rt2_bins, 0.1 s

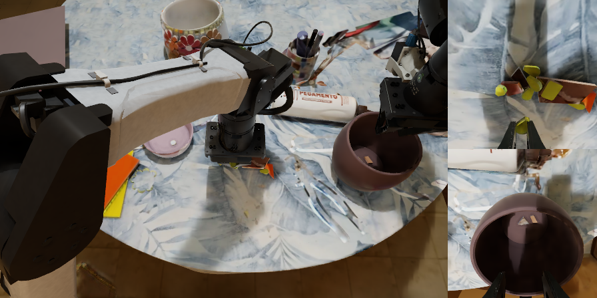R 311 -260 147, 2 0 -100, -5 -100 0, 36. L 293 2 46, -2 2 -100, 0 -100 -2, 12. Camera 54 6 556, 46 3 -89, 3 -100 -1

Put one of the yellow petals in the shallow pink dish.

0 128 136 129 128 130 138 153 131 134 129 128 129 136 255
